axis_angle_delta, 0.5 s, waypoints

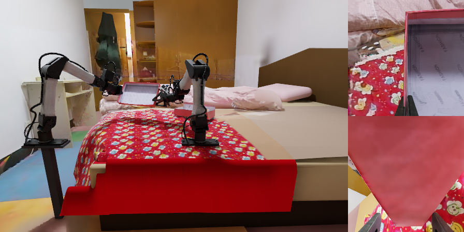R 314 -152 163, 9 96 -28, 72 -25 -64, 59. L 440 107 210, 87 -32 -38, -35 -94 -1, 2. Camera -961 -251 404, 97 -2 -26, -2 -100 0

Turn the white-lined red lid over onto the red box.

right position: 0.3 0.0 -0.9; rotation: -0.34 -0.41 -0.85 1.7; gripper: 3.3
left position: 0.0 0.0 -0.2; rotation: 0.77 0.64 0.00 0.4; gripper: 0.0
